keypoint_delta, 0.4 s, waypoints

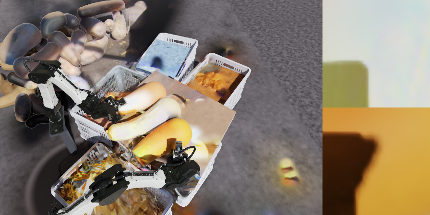R 73 1022 581, 0 30 95, 100 -1 0, 42. L -241 1044 870, 49 56 66, 48 46 -75, 93. Camera 1098, 0 77 64, 100 0 0

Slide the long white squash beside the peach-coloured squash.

R461428440528523497527527480 L437407519503512445511547477
